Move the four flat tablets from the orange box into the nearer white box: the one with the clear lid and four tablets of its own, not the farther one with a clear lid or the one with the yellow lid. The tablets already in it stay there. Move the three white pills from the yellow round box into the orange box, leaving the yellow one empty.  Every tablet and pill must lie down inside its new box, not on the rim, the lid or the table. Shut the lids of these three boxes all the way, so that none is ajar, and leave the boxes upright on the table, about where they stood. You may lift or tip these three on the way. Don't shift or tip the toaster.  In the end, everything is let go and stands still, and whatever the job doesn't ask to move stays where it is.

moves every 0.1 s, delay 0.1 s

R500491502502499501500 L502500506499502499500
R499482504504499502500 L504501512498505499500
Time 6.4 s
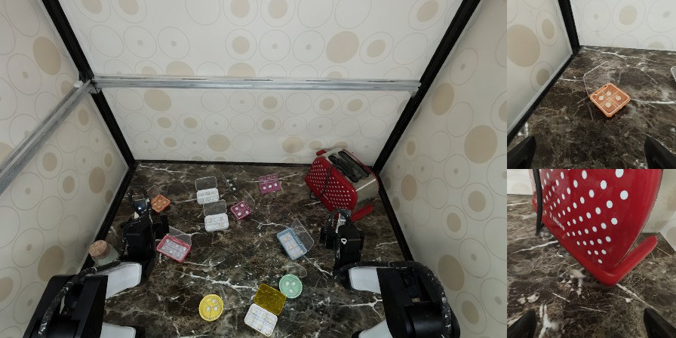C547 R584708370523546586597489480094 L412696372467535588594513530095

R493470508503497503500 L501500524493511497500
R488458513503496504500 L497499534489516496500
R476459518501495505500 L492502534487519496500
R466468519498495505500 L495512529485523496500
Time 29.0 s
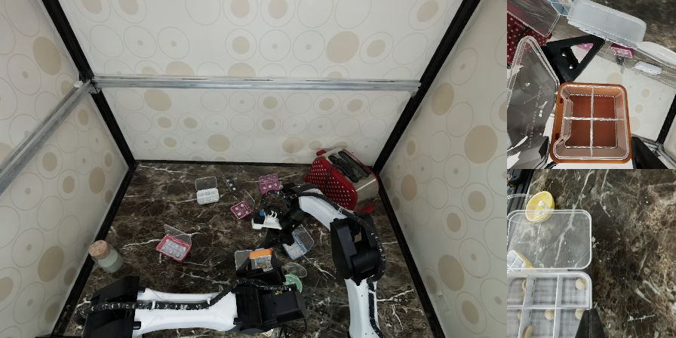C547 R515707348438570464486535593002 L510678329504538592407535489070

L452485502497489491500
L450488507496487490500
L449492512494485491500
L464497508495489494500
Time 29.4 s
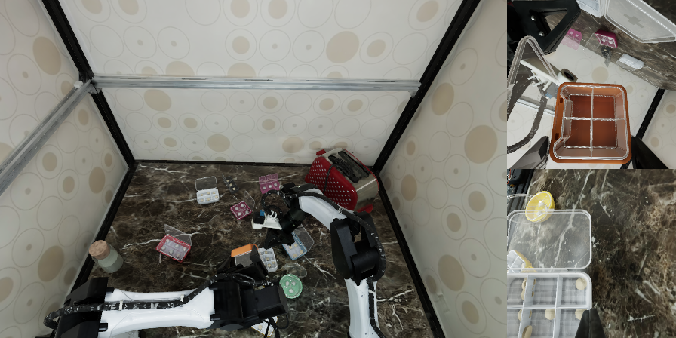C547 R515707348438570464486535593002 L496673330497539592412543479070

L467498509493489493500
L466499512492487493500
L463498515492486492500
L462497518490484492500
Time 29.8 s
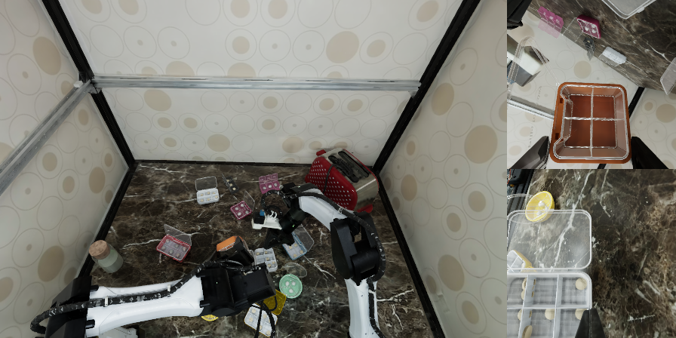C547 R515707348438570464486535593002 L486673335487544589418546466070

L465497520489484491500
L473496517490487492500
L476500519488487492500
L477504522486486492500
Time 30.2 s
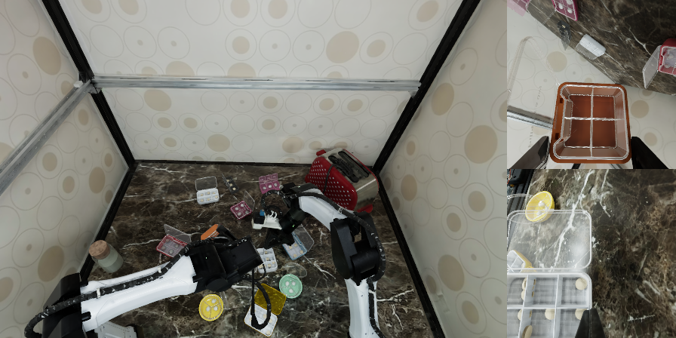C547 R515707348438570464486535593002 L474672343474551582428547448070

L483505520488488493500
R500501501 L481507522487488492500
R500502503 L480507522487488490500
R500503503 L483504521488490489500
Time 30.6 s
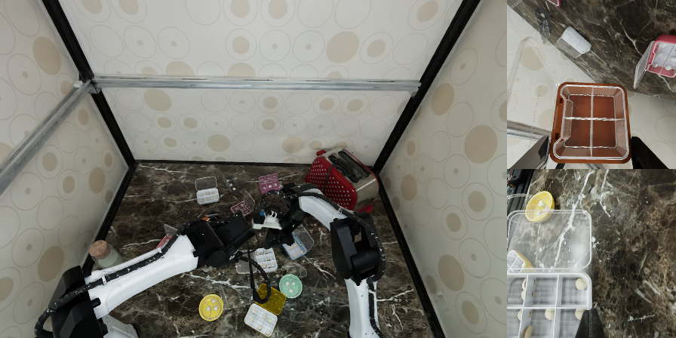C547 R515707348438570464486535593002 L467673351465560572440544434070

R498508510502502499500 L481506523489490488500
R496513516504503499500 L482509524488491487500
R495515520504504498500 L484510523489492487500
R488517525506507497500 L482510526490492486500
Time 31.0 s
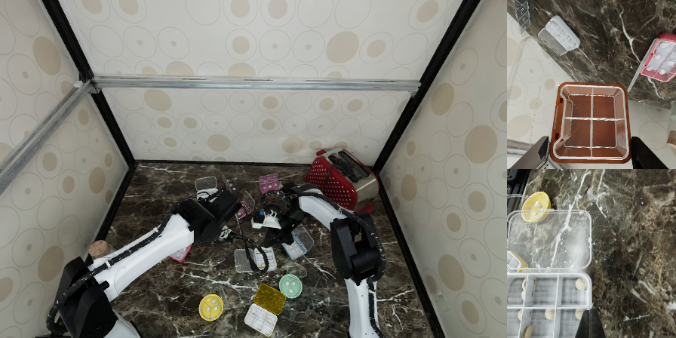C547 R515708350438571466487533593002 L459675360461570560455543422070

R482517530507509496500 L483512525491493485500
R478517534509511497500 L483512525492494484500
R472505533509512498500 L482513524493494483500
R468493532510514499500 L484513524495495482500
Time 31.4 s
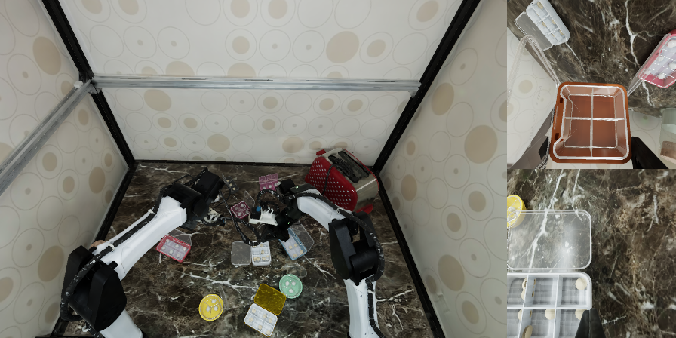C547 R512710356437574476496527596002 L449679368462578549470540413070

R466482532511516499500 L484512526496494481500
R473482527510513500500 L492508520498497485500
R474474527510515501500 L491510520499497483500
R474469526510518501500 L487512520499496481500
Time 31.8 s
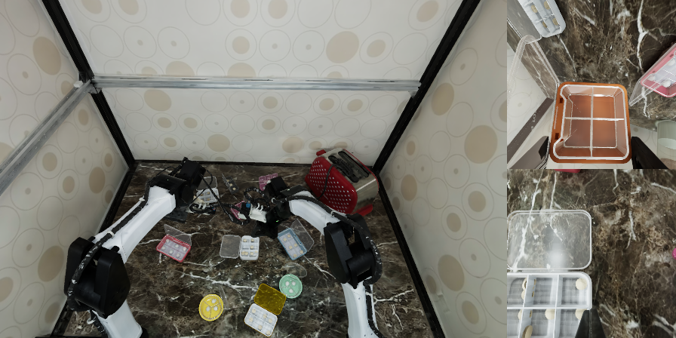C547 R504709361438577487508523597002 L441684374467585541484538409070

R474469525509518501500 L485513521500495481500
R473468524510520502500 L480517523499493479500
R474470524510521502500 L482517523500494477500
R479474523510519503500 L489512521501496479500
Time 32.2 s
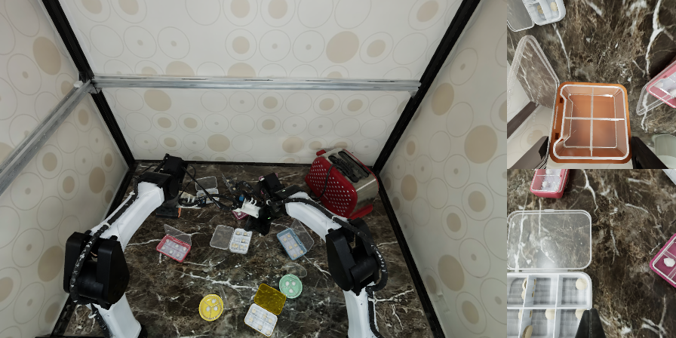C547 R498703364438579500524519595002 L432690379476590536499537407070

R480475524511521505500 L488512522502495478500
R479475526512523506500 L488512524502494475500
R476475529513526508500 L487515528501492472500
R473472533515526509500 L484516528501490470500
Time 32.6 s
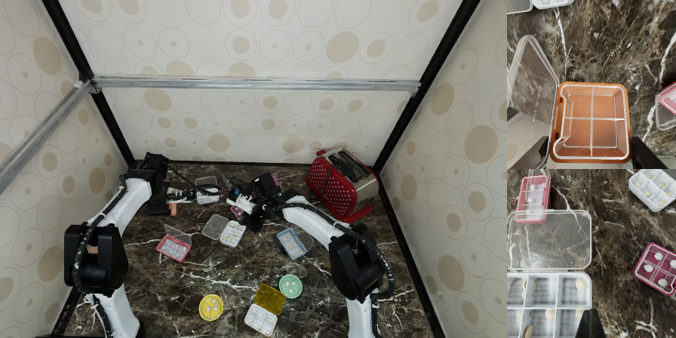C547 R493697367439578516541513590002 L423696384488594532515533407070

R469477537515527509500 L488514528500490469500
R467483541515528509500 L493511528501491468500
R463485542515529508500 L495509528501491468500
R459486544515530507500 L496509525500491468500
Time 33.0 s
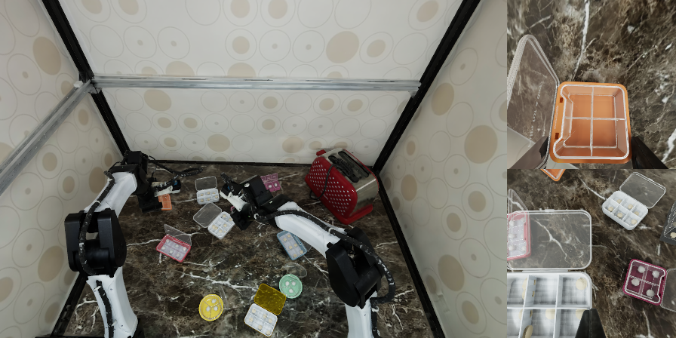C547 R485694372443574536559507580002 L414703393506595530535526410070

R456486543515530507500 L495509523500490467500
R457484541516530508500 L495508521500490467500
R466486534514526508500 L495507519501489467500
R474489528512521507500 L495504518502489467500
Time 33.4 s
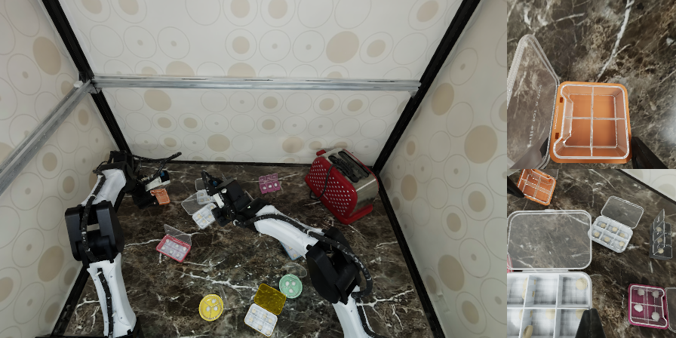C547 R473693379452569554576501565002 L408709401524592531551515415070

R485491523509515506500 L496503514504488467500
R490491520508511505500 L497503511506487467500
R493491518508508505500 L500496505510488470500
R493491516507506505500 L502492502513488473500
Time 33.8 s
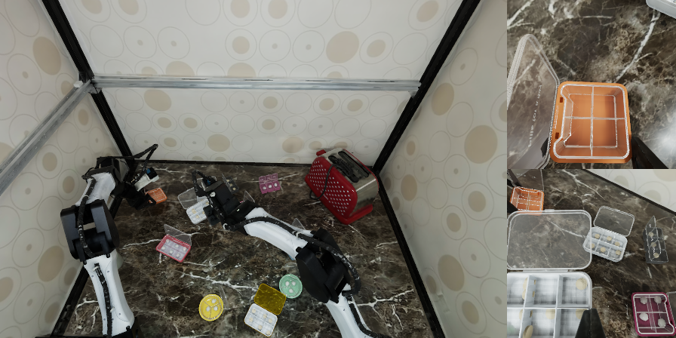C547 R469693381458567562582500557002 L402714404541584536566501425070

R492492516507505505500 L506493500512492479500
R492492515507504505500 L506483506514495486500
R492492513506503504500 L505479509512499491500
R494492510505502504500 L505484508510500493500
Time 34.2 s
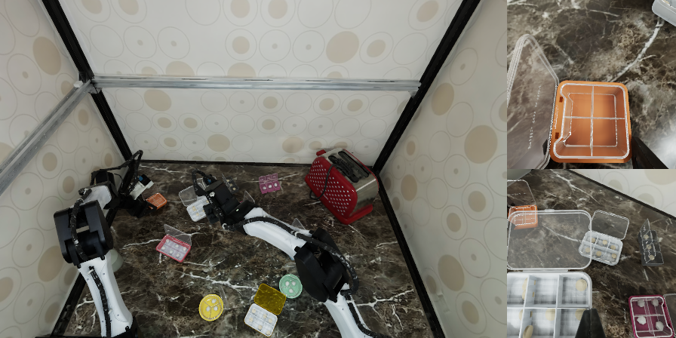C547 R469693383459565565584499554002 L402720401549576544573492432070

R495492507504501503500 L505487506508501494500
R497494503502500502500 L505490504506501494500
R498497501 L505491502505501494500
L505491501504501494500
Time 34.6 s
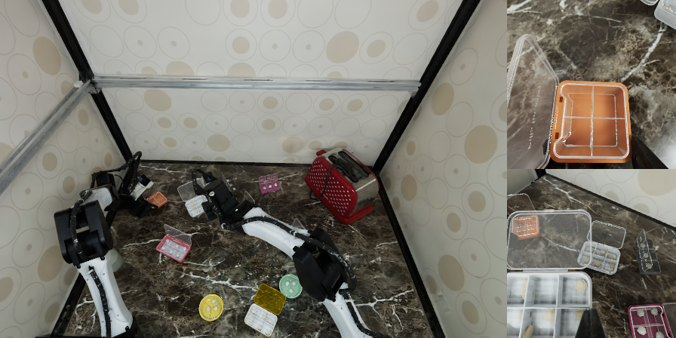C547 R468691386458561568585500552002 L402721402549573547573494432070

R500502499 L505494500503501494500
R500504498 L505497499502501494500
R500503498 L505499498502502494500
R500503498 L505500498501502494500
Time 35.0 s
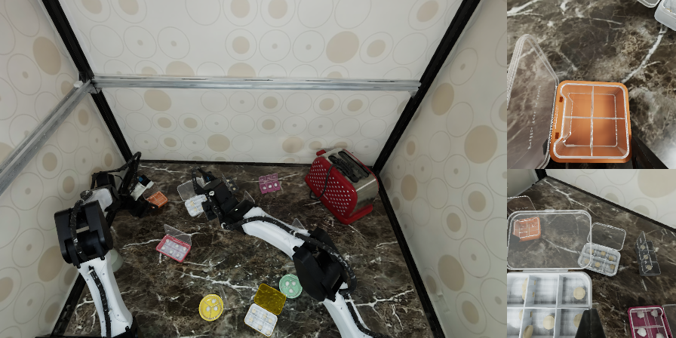C547 R468690386458560568585500552002 L403721402550572548573494432070

R501502499 L505500498501501494500
R501502498 L505499498501501494500
R500502498 L505500498501502494500
R500502498 L504500498501502495500
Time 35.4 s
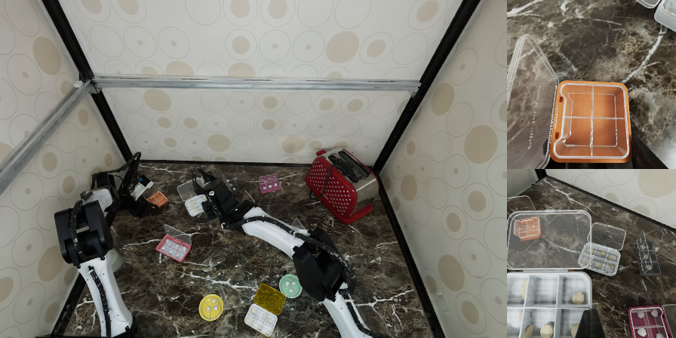C547 R468690386458560568585500552002 L403721402550572548573494432070

R501502499 L504499498501502495500
R500502499 L504499498501501495500
R500502499 L504499498501501495500
R500502499 L504499498500501497500
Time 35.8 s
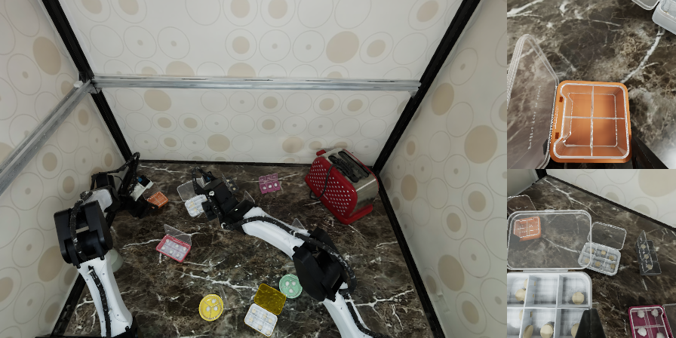C547 R468691386458561568585500553002 L403721402552571548573493432070

L503499500
hold
hold
hold
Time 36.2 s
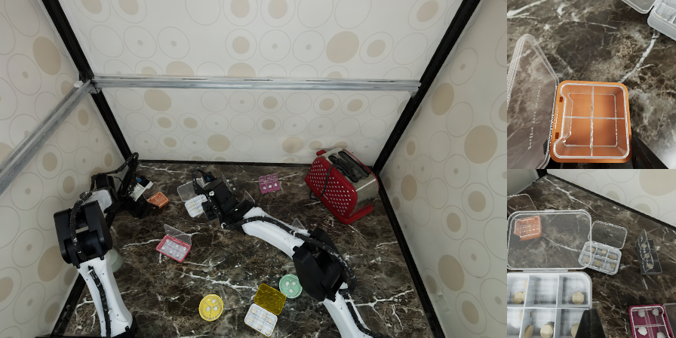C547 R468691386458561567585500553002 L404721402554569548573491432070

hold
hold
L500499501501500500520
L499499501501500500520
L499499501501500500513
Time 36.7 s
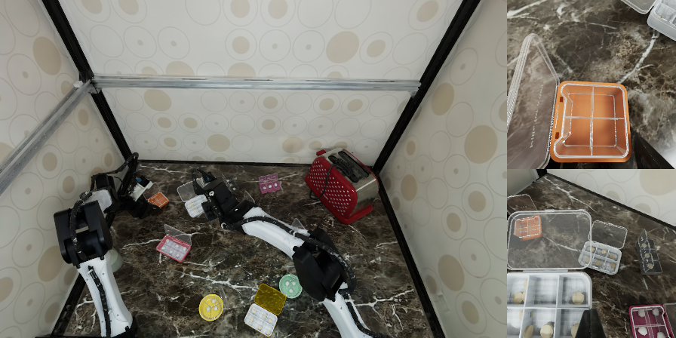C547 R468691386458561567585500553002 L404721402554569548572491432083

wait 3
R498496498499500503500 L498496497
R495493497498499506500 L496491494501500501500
R495487496495497513500 L488482486
R495481496492496519500 L480473480503500502500
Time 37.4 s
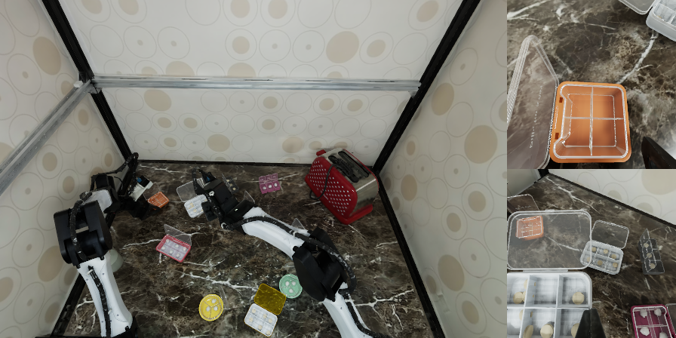C547 R467691385456561566584502554002 L404721401554569548572491431090

R495480496489495523500 L482467474503498500500
R499476498488495526500 L488463472503498499500
R499470499489495528500 L504465475502498496500
R497467498489494529500 L515470479501499493500
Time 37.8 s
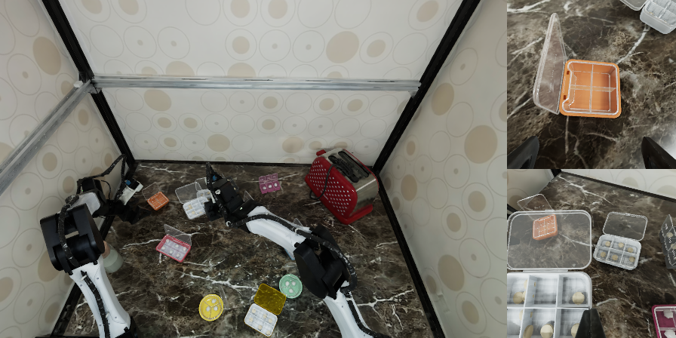C547 R466694384445562556581523555002 L398716394553568550574491433090

R495467497489494530500 L525474485500499490500
R495470496489493529500 L529475491499498488500
R498474497491494525500 L533475499499498487500
R499476498494495521500 L538473506500498486500
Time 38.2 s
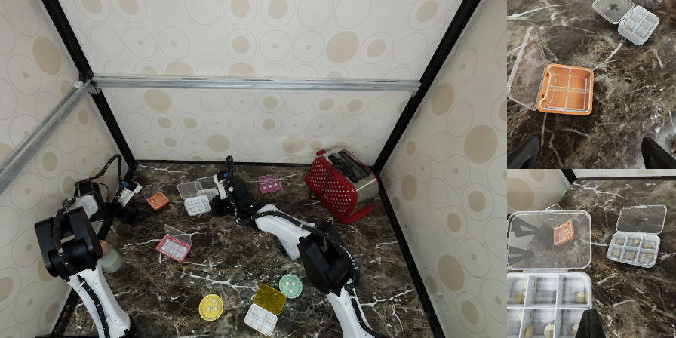C547 R467694385432555547572545552002 L402712390558565549574484434090

R500474500500497514500 L540472512501498486495
R501473501505498507500 L540472515502497485495
R502474501510500498500 L539471517503496485492
R504474502514502491500 L539470517503496485492
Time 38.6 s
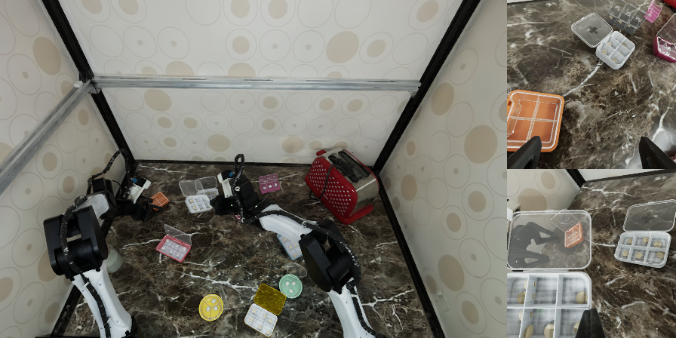C547 R467694385424549543565556551002 L416708391567557548571470436084

R505475502517504485500 L539470517503495485492
R505473503519506482500 L538469517504495485492
R503474502520506480500 L537469514505495485492
R505479502520506478500 L536468513506495485492
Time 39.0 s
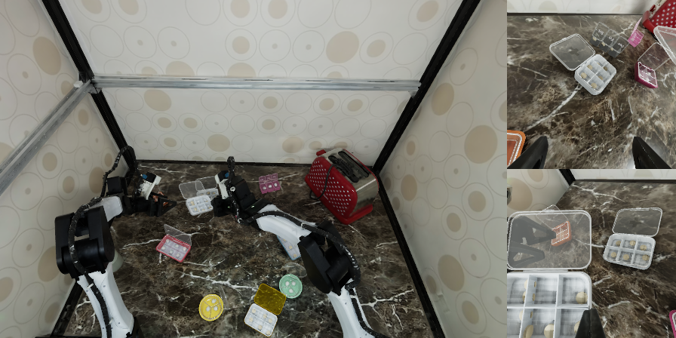C547 R467695386433556550574541554002 L429705394573547549567458439072

R507482504519507477500 L533469510506495487492
R507486505518508476500 L531470508507495488492
R506490504515507479500 L524468505508496491492
R504497502511506482500 L518467502508496493492
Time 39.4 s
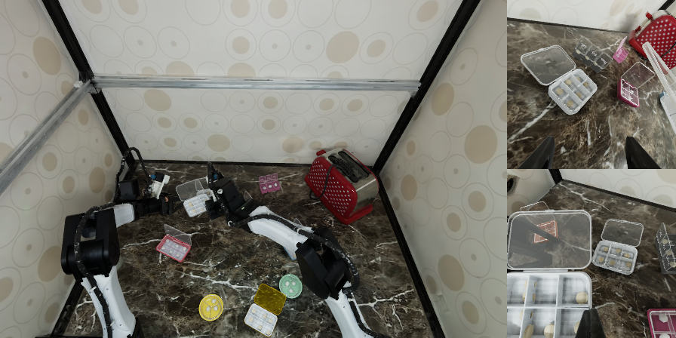C547 R466691385447559561582516555002 L440703395577538551563448442060

R507505501506505487500 L509459503509497496492
R508506502503504491500 L505454503509497498492
R507505501502502494500 L504451502509498500492
R504501501502501496500 L504452499507499501492
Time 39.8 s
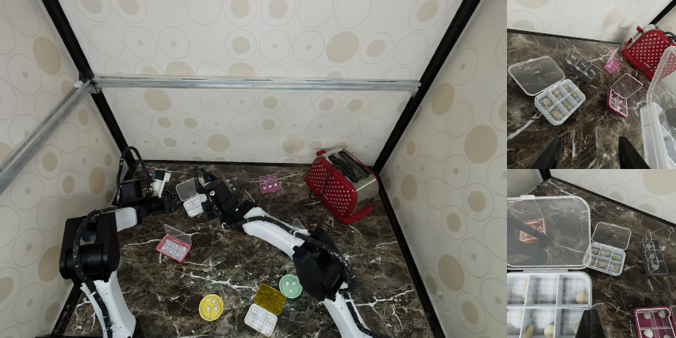C547 R467691385456561566585504553002 L443697394578532554562446443048

R503500501502501497500 L505456496505499501492
R502500501502501497500 L506459493503499501492
L509461490503500500492
L509464488503499501492
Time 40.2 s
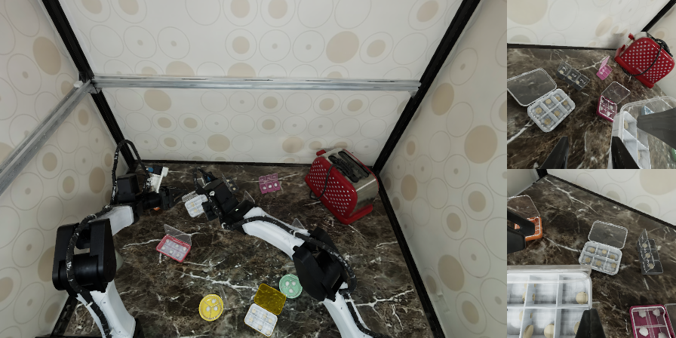C547 R468691386458561567585501553002 L444687392578531555562447442036

L511469485503499501492
L513475482502499501492
R500498500 L513484480501498501492
L512490481501497501492
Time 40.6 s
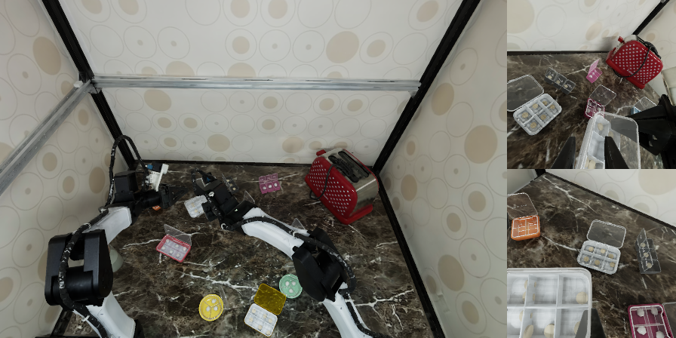C547 R468692386459561568585499552002 L447680388579530554561448440024

L507493485501497501492
L502492491502497501492
R499498500 L493487497504497502492
L488485498505497502494
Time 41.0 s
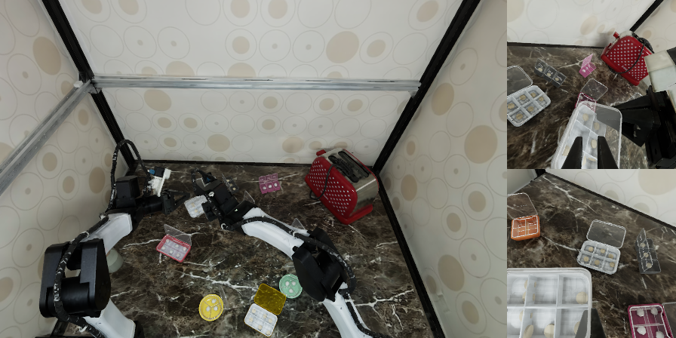C547 R468692386459561568585499552002 L450680383579530553560446441012

L485483498505497503495
L485482498505498503500
L487483499505498502500
L489485500505499502500
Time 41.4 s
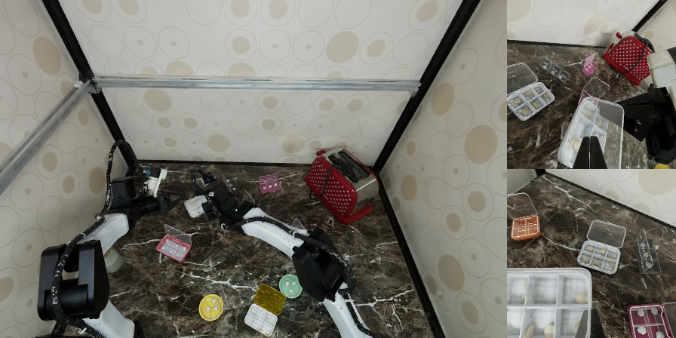C547 R468692386459561568585499552002 L447680382578531553561445443002

L490487501504499502500
L490488502504499502500
L490489503504499502500
L492491503504499502500
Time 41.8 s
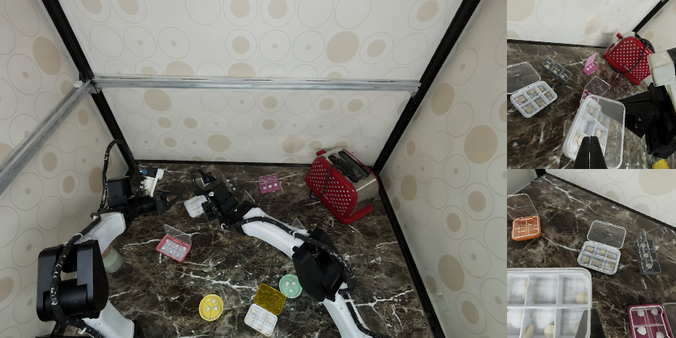C547 R468691386459561568585499552002 L444679381578532553561445443002

L494492503503500502500
L496492503504500502500
L497493503504499502500
L496494503503499501500
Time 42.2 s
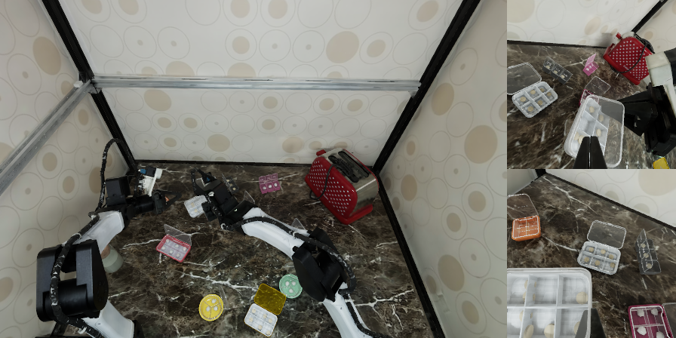C547 R468691386459561568585499552002 L444678381579532553561445443002

L496494503503499501500
L496494503503499501500
L498494503503499501500
L499495502503499501500
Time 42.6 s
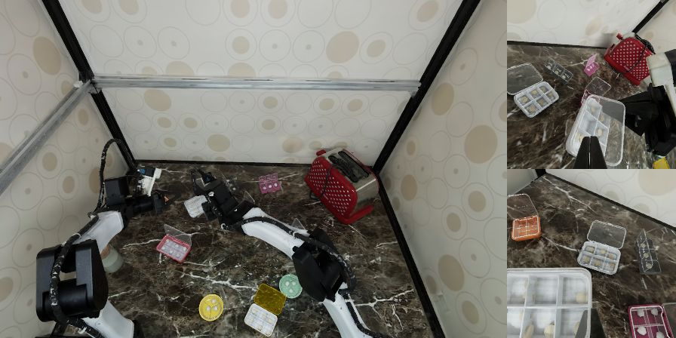C547 R468691386459561568585499552002 L443678382578532554561445443002

L499495502
L500496501
L500497501
L500498500
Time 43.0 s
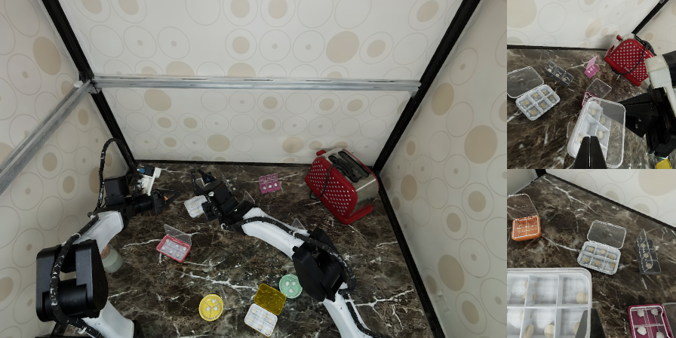C547 R468691386459561568585499552002 L443677382578531554561447442002

hold
hold
hold
hold
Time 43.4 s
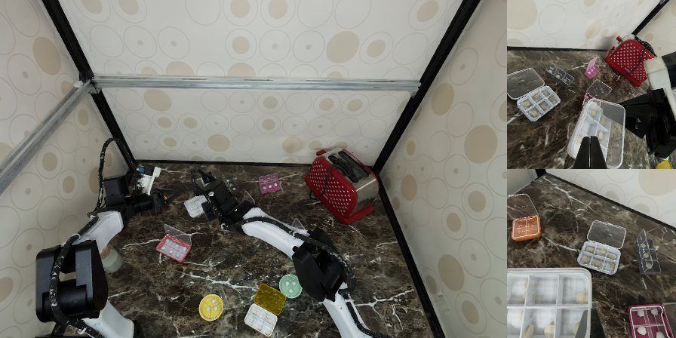C547 R468691386459561568585499552002 L443677382578530555562447442002

hold
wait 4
R504505500498502500500 L499497493499500502500
R508510500497504500500 L498493486499499503500
R515522498494509499500 L495494472493497506500
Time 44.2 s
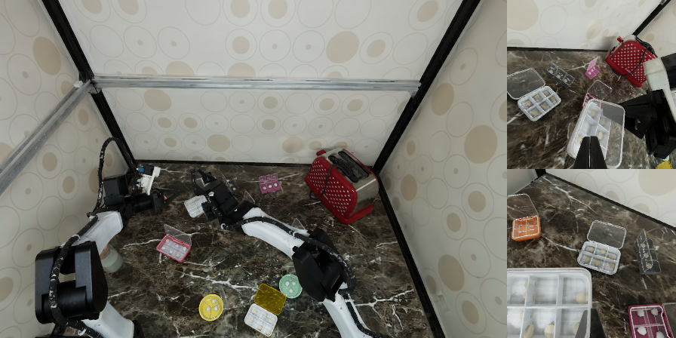C547 R468691386459561568585499552002 L443676382577531555563448442002

R523535497490515498500 L492498462487495509500
R529548495487519497500 L491510455480495510500
R533555492485521495500 L493520452475496511500
R528549493488517495500 L495522464479498508500
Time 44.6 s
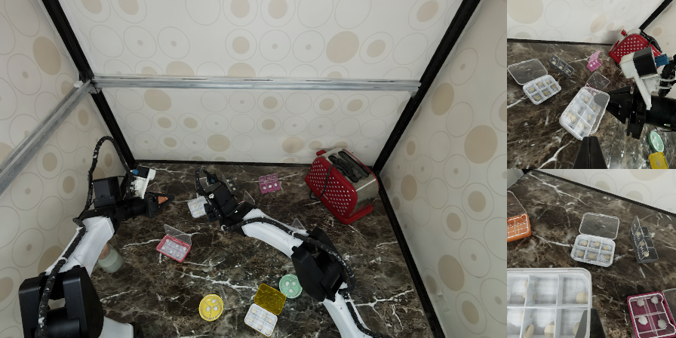C547 R471695385465564568590504543002 L441672372572541556569449449002

R527550492488516494500 L500522467479500508500
R527549492488516494500 L503521467478501509500
R524546493489514494500 L505522461477502510500
R522543493491512494500 L507522456477503511500
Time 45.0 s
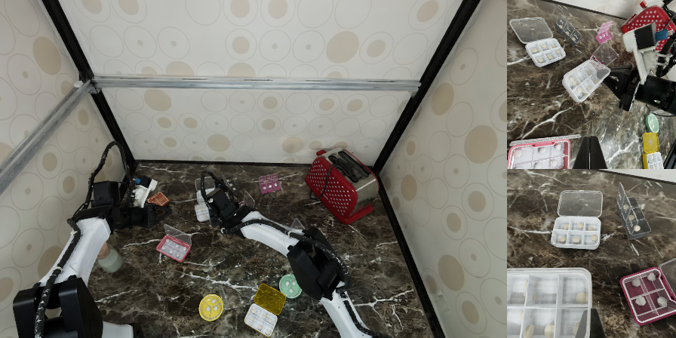C547 R475704384474570567595507529002 L440677363566558548575447461002

R519536493493509494500 L507520460480504509500
R516530494494507494500 L504517463482504507500
R514527495495505494500 L501515466485504506500
R513527495496504494500 L501512468487503505500
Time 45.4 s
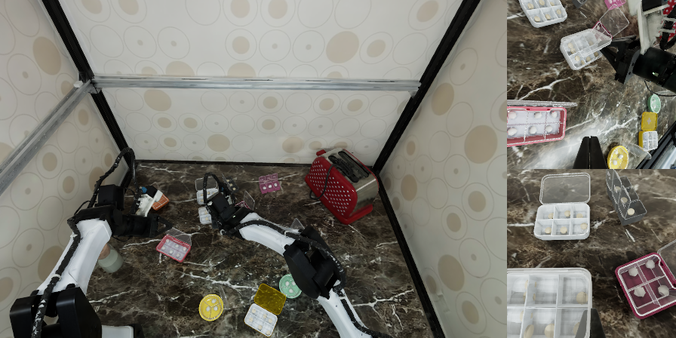C547 R477710384479573565597508523002 L441682353561571536579448468002

R512525495496503495500 L502510471489503504500
R512522495497503495500 L503510474489503503500
R512522495497502495500 L503511478490503502500
R512524495497502495500 L504512481489503502500
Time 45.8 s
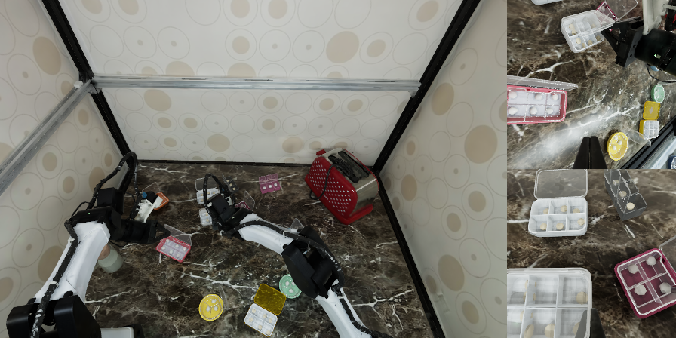C547 R478711383480574565597507522002 L440683347558575531581450470002

R511525496497502495500 L504513482489503501500
R511525496498502495500 L504513483488503501500
R510525496498502496500 L503513484489503501500
R511525496498502496500 L504511487490503500500
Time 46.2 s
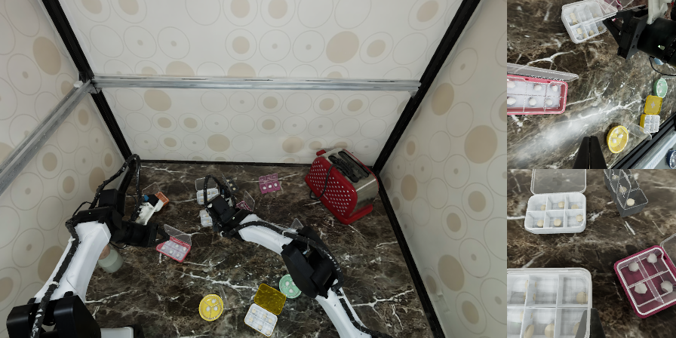C547 R478713383480574564597507522002 L440685344556578527582450472002

R511524496498502496500 L504510489492503499500
R510522496498502496500 L503508491493503499500
R510521497498502496500 L503507492494503499500
R510519497498502495500 L503507492494502499500
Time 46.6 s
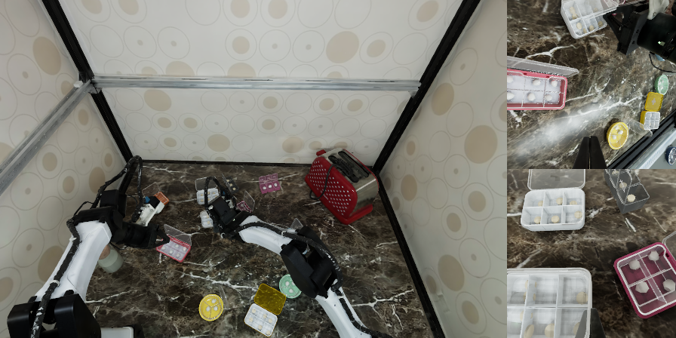C547 R478715383480574564597507522002 L440685343556579524582450473002

R510519496497502495500 L503507493494502499500
R511519496497502495500 L503505494495502499500
R510518496497502495500 L503503495497501499500
R510516496498502496500 L501501497
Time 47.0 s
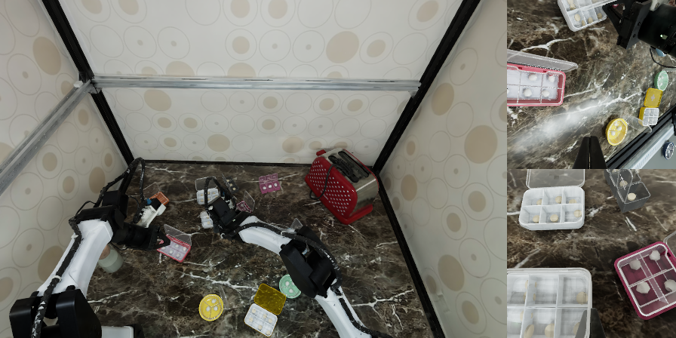C547 R478716383481574564597507521002 L440687342557580520582449474002

R509513497498502496500
R506508498499501498500
R503502500
hold
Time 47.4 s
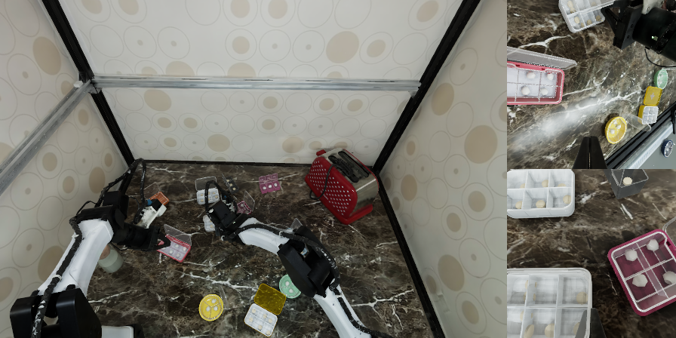C547 R481720382484576563598504520002 L441687341557580519582448474002

hold
hold
hold
R501498499
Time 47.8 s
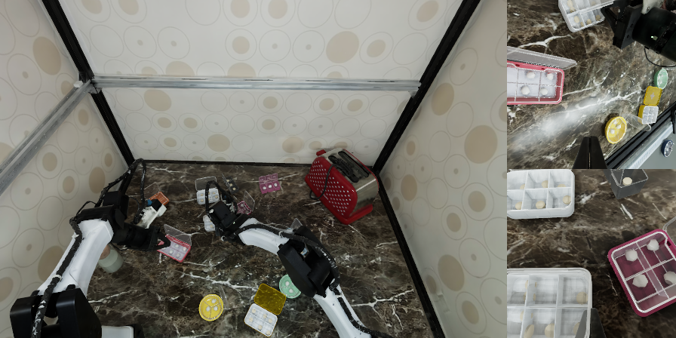C547 R480720382484576563598504520002 L441688341557580519582448474002

R500498499
R500498499
R501498499
R501498499
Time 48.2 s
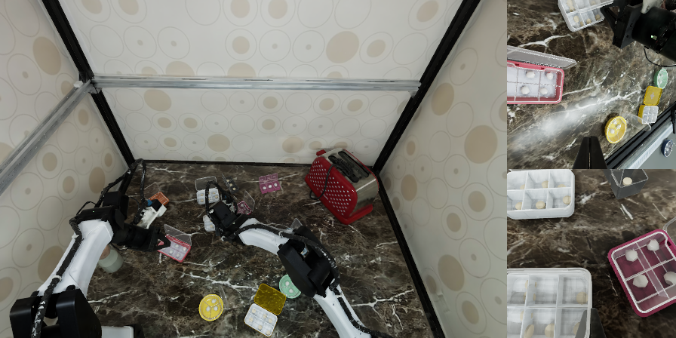C547 R480720382484576563598504520002 L441687341557580519582448474002

R501498499
R500498499
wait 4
R500499499499500500514
R500499499499500500508
R499497501
R496495503
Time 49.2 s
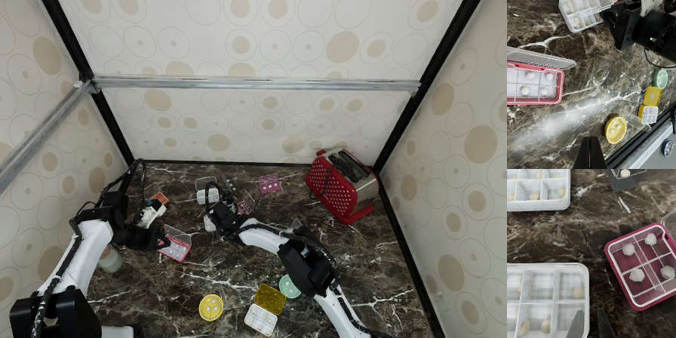C547 R482721381486577562598502520012 L441687341557580519581448474002

R496495503
R495495503
R496495503
R496488501502500503500
R497481499503500504500
R498472493503500504500
R502466487503500503500
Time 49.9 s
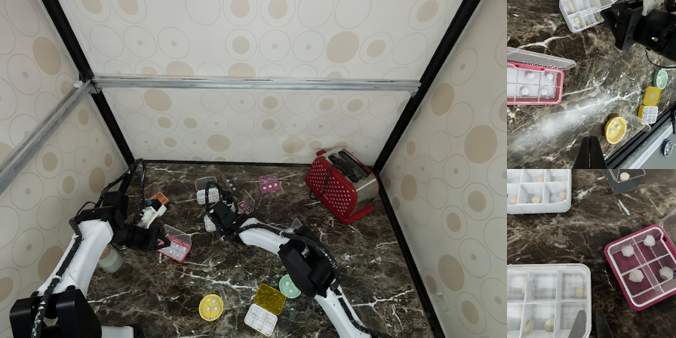C547 R482719381485577563598503520011 L441687341557580519581448474002

R503470481
R504478478
R499497486500499497500
R494513495500499495500
